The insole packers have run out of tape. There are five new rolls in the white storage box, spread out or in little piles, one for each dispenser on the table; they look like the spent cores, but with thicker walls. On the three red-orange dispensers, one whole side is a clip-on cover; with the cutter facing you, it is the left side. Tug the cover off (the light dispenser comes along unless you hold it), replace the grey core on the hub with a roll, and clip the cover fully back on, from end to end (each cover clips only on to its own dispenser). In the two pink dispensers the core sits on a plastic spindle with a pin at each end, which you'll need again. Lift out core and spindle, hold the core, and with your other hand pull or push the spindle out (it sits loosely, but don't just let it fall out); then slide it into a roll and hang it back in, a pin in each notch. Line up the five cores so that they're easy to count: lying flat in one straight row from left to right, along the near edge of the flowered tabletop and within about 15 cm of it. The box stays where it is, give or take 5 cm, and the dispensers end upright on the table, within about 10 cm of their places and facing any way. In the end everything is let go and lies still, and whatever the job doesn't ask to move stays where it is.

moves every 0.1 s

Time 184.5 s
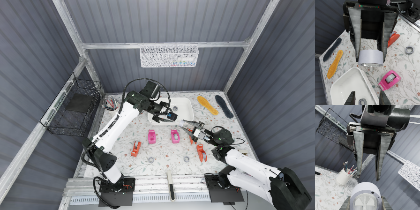C551 R528643336411476539545442568035 L519643342577563497455551427030

L509509497497506499500
L510510496496505499500
L511510497496503499500
L512511496495503499500
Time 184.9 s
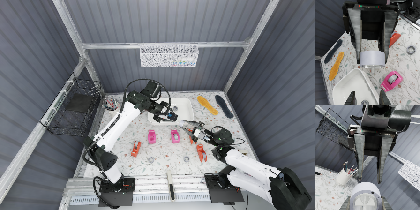C551 R528643336411476539545442568035 L521643342578563496454553429030

L510512496494503500500
L507513497493502501500
L505513497493501501500
L505512497493501501500
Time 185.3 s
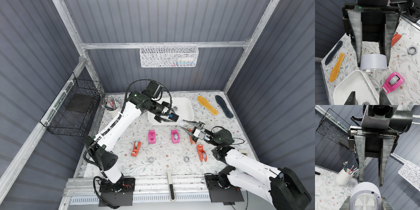C551 R528643336411476539545442568035 L522643343578562496453554430030

L505511496493501500500
L504511496493502501500
L504510496494502501500
L503507497495501500500
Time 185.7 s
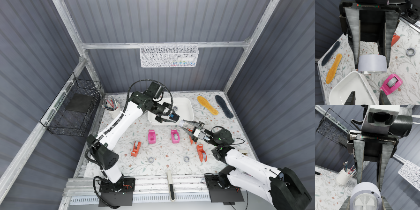C551 R528643336411476539545442568035 L523646342578563493452551428030

L500502496
L499500497
L499498498
L499498499
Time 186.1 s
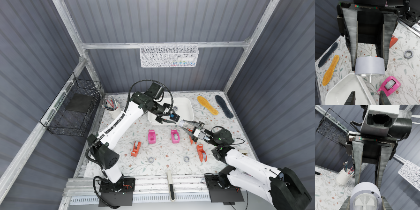C551 R528643336411476539545442568035 L523647342578562491452549427030

L498498499
L498498499
L499498499
L499498500
L499497500
L499497500
L499497500
L501498497502499501485
L503498495502498501485
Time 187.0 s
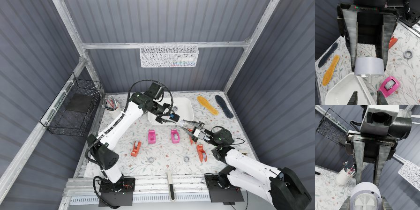C551 R528643336411476539545442568035 L523646341578562491452549427020

L505499494502498502491
L506501497502497502500
L507503501502497502500
L508504502502497502500
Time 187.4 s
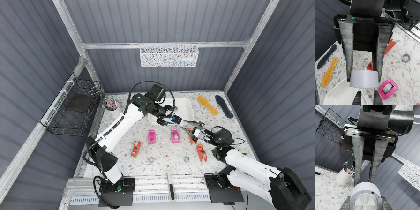C551 R528643336411476539545442568035 L525646338578562490452548427016

L506503504503497502500
L504503505503497501500
L502503506503498501500
L502502505503498501500
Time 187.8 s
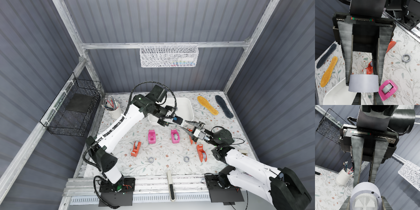C551 R528643336411476539545442568035 L526646337577563491453548426016

L502501505503498501500
L502501505503499501500
L502501505
L501500504
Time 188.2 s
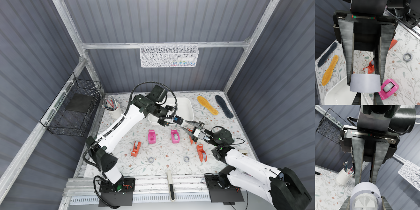C551 R528643336411476539545442568035 L526646338577564493453549426016

L501500503
L501500502
hold
hold
hold
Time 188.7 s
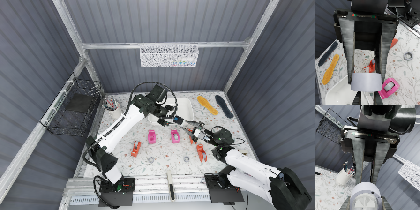C551 R528643336411476539545442568035 L526646338577564494453549427016

hold
hold
L501502500
L501502500
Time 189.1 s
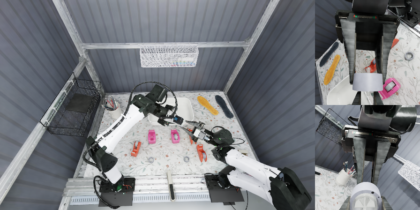C551 R528643336411476539545442568035 L526646339577564494453550427016

L501502500
hold
hold
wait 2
L500500500499500500495
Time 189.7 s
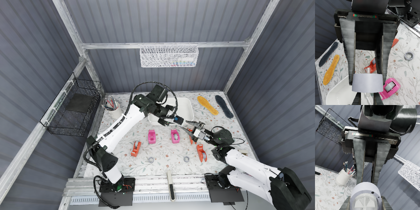C551 R528643336411476539545442568035 L526646339577564494453550427015

L500500500499500500495
L500500500499500500495
L499501499499500500495
L499500499499500500495
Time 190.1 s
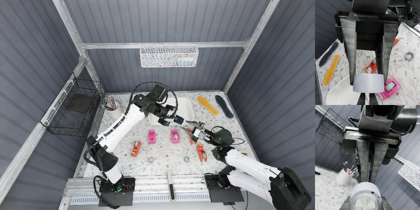C551 R528643336411476539545442568035 L526646339577564494453550427006

L499500499499500500495
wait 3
L499500499499500500507
hold
hold
L498500500
L496499502
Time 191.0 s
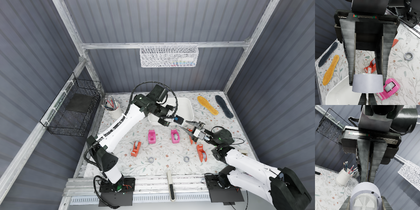C551 R528643336411476539545442568035 L526646339577564493453549427004

L494499503
L493499504
L492499505
L492499505
